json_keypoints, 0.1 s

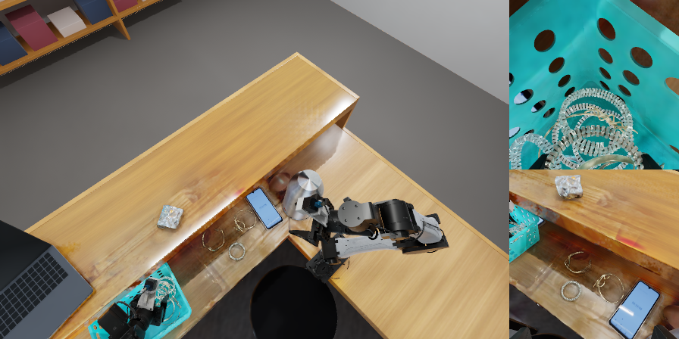R 146 -204 386, 72 47 -52, 54 -84 -1, 79. L 307 254 82, 40 -47 -79, -81 -59 -5, 60. Camera 68 21 1092, 34 -30 -89, -67 -75 0
{"right": {"points": [60.2, -259.6, 447.7, 119.8, -162.2, 386.0, 173.0, -245.1, 385.3]}, "left": {"points": [259.4, 310.5, 176.7, 274.7, 230.0, 80.3, 339.5, 277.1, 84.6]}}

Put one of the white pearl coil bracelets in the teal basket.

{"right": {"points": [60.3, -259.5, 447.8, 119.6, -161.9, 386.0, 173.3, -245.4, 385.3]}, "left": {"points": [257.6, 304.6, 158.4, 267.6, 220.2, 65.4, 331.4, 263.2, 65.1]}}
